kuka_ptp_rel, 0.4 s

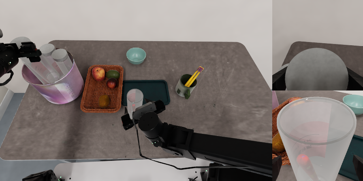R joints 62 79 40 9 35 18, 271 -19 165, 83 35 -43, 39 -92 1, 87. L joints 10 71 76 -25 6 1, 401 357 361, 92 8 -37, 8 -100 0, 66. Camera 12 8 700, 53 -4 -85, -5 -100 2

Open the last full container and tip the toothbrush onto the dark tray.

R: PTP_REL {A1 -1.06, A2 2.55, A3 1.02, A4 1.58, A5 -0.85, A6 -0.12}
R: GRIP(45.6)
L: PTP_REL {A1 -6.12, A2 3.52, A3 -11.56, A4 9.84, A5 -7.96, A6 -3.24}
L: GRIP(25.1)
